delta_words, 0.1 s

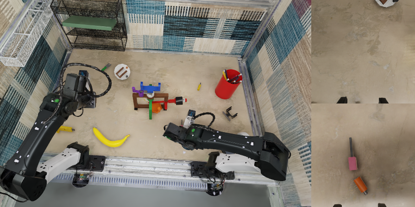R 160 860 332, 11 83 55, 97 2 -23, 34. L -274 724 438, 3 79 61, 100 0 -5, 31. Camera 946, 2 87 49, 100 -2 0

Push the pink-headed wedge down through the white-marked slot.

R left 9 down 8 away 5 tipaway 4 ccw 4 L left 1 up 3 near 3 tipaway 1 close 1
